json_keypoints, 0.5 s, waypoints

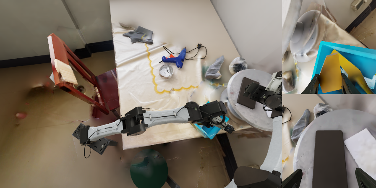R 592 -319 221, 69 2 -72, 4 -100 1, 91. L 427 -229 101, 42 -61 -67, -84 1 -54, 38. Camera 94 32 801, 33 19 -92, 50 -86 0
{"right": {"points": [509.5, -321.0, 308.0, 590.0, -263.1, 220.4, 594.7, -374.0, 221.9]}, "left": {"points": [376.7, -155.8, 180.9, 403.3, -228.8, 85.0, 451.7, -229.4, 116.1]}}

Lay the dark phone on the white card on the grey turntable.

{"right": {"points": [419.2, -318.2, 366.8, 504.6, -258.8, 284.8, 510.6, -370.8, 286.6]}, "left": {"points": [384.7, -156.9, 134.3, 423.7, -226.9, 44.3, 440.8, -227.6, 54.6]}}
